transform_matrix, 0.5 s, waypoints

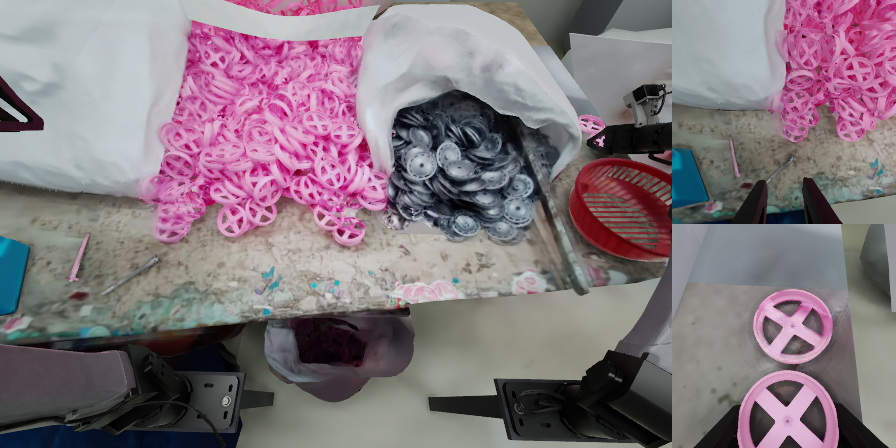R 582 -623 14, 70 5 -71, 7 -100 -1, 64. L 284 442 299, 49 -2 -87, 0 -100 2, 27. Camera 6 52 522, 53 1 -85, 2 -100 0
right matrix: 0.710 0.070 0.701 0.582 0.045 -0.998 0.053 -0.623 0.703 -0.006 -0.711 0.014; gripper: 0.064
left matrix: 0.874 -0.001 0.486 0.284 0.010 -1.000 -0.021 0.442 0.486 0.023 -0.874 0.299; gripper: 0.027

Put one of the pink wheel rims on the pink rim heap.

right matrix: 0.692 0.068 0.719 0.572 0.063 -0.997 0.034 -0.618 0.719 0.022 -0.694 0.058; gripper: 0.046
left matrix: 0.875 -0.005 0.483 0.279 0.003 -1.000 -0.017 0.438 0.483 0.016 -0.875 0.304; gripper: 0.028
